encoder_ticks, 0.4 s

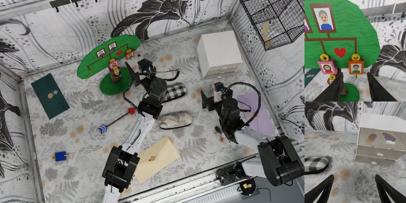R joints 3 85 20 40 5 -1, 372 -303 80, 90 -6 -43, -4 -100 6, 92. L joints -42 131 102 27 -57 -2, 543 10 246, 96 27 0, 27 -96 -2, 53. Camera 116 69 1112, 27 -9 -96, -31 -95 0
2079,3020,2279,2499,2111,2034,92,1570,3543,3211,2350,1398,2028,53

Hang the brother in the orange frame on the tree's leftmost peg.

2079,3020,2279,2499,2111,2034,92,1586,3571,3258,2332,1419,2027,54
